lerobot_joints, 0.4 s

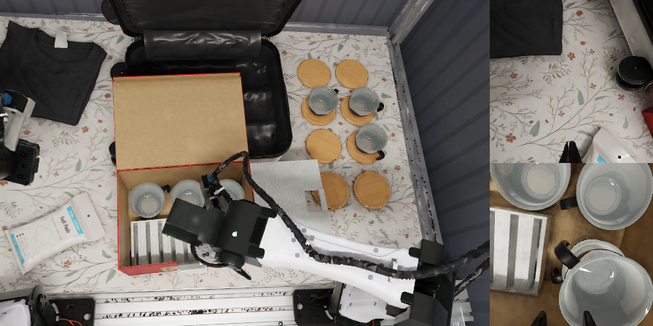R joints 69 90 72 -67 10 54, 134 -41 136, 20 4 -98, 24 -97 1, 27. L joints 7 66 56 -48 12 19, 292 306 182, 54 -15 -83, -26 -97 1, 0. Camera 1 7 886, 35 -13 -93, -4 -99 12
{"right_j1.pos": 69.1, "right_j2.pos": 89.9, "right_j3.pos": 72.4, "right_j4.pos": -66.7, "right_j5.pos": 9.8, "right_j6.pos": 54.0, "right_grip.pos": 29, "left_j1.pos": 7.0, "left_j2.pos": 66.0, "left_j3.pos": 55.7, "left_j4.pos": -48.0, "left_j5.pos": 12.4, "left_j6.pos": 18.7, "left_grip.pos": 0}

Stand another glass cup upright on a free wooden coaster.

{"right_j1.pos": 67.9, "right_j2.pos": 90.6, "right_j3.pos": 68.3, "right_j4.pos": -61.6, "right_j5.pos": 9.3, "right_j6.pos": 52.5, "right_grip.pos": 30, "left_j1.pos": 7.0, "left_j2.pos": 66.0, "left_j3.pos": 55.7, "left_j4.pos": -48.0, "left_j5.pos": 12.4, "left_j6.pos": 18.7, "left_grip.pos": 0}
